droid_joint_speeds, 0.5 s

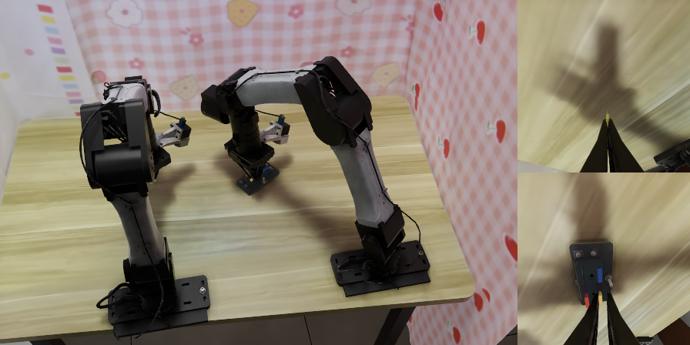R joints 40 118 87 -69 -1 98, 258 -9 34, -16 -11 -98, -83 -52 19, 13. L joints -1 95 63 -58 0 56, 281 223 57, -1 0 -100, -85 -53 1, 3. Camera -480 116 980, 61 -11 -78, -18 -98 0

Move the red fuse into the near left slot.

[-0.01, -0.25, -0.07, 0.07, 0.01, -0.01, 0.87, 0.00, 0.00, 0.00, 0.00, 0.00, 0.00, 1.00]
